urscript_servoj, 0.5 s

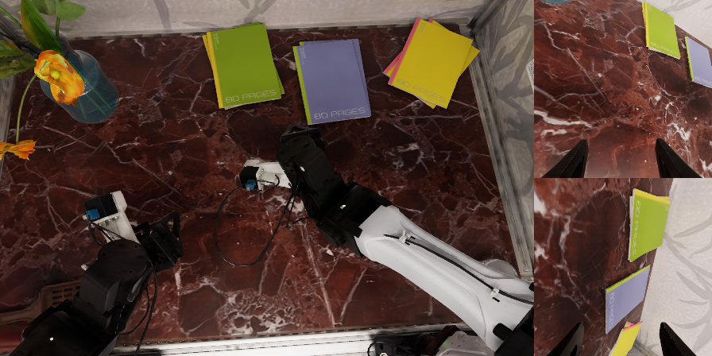R joints 38 99 61 -7 23 -71, 397 -73 122, 76 11 -64, 63 11 76, 70. L joints -35 54 32 -21 -17 -49, 259 177 143, 74 -18 -65, 17 -89 43, 62. Camera 154 8 758, 27 -3 -96, -6 -100 2
servoj([0.6694, 1.7344, 1.0684, -0.1181, 0.3981, -1.2420]) # right
rq_move(69) # right
servoj([-0.6139, 0.9371, 0.5599, -0.3672, -0.2936, -0.8589]) # left
rq_move(90) # left

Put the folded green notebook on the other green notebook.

halt
